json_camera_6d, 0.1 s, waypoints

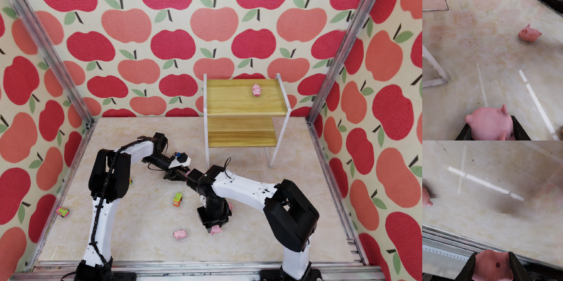R 10 305 807, -1 83 55, 93 -20 32, 35. L -99 151 983, 83 51 25, -25 72 -65, 39. Camera 890, 0 -63 -78
{"right": {"position": [0.010, 0.305, 0.807], "rotation": [-0.372, -0.519, 0.770, 0.928, -0.197, 0.316], "gripper": 0.035}, "left": {"position": [-0.099, 0.151, 0.983], "rotation": [0.509, -0.475, -0.718, -0.245, 0.719, -0.650], "gripper": 0.039}}

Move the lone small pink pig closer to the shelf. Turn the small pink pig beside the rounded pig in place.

{"right": {"position": [0.021, 0.314, 0.813], "rotation": [-0.254, -0.465, 0.848, 0.962, -0.216, 0.170], "gripper": 0.031}, "left": {"position": [-0.091, 0.142, 0.977], "rotation": [0.427, -0.486, -0.762, -0.256, 0.744, -0.617], "gripper": 0.034}}
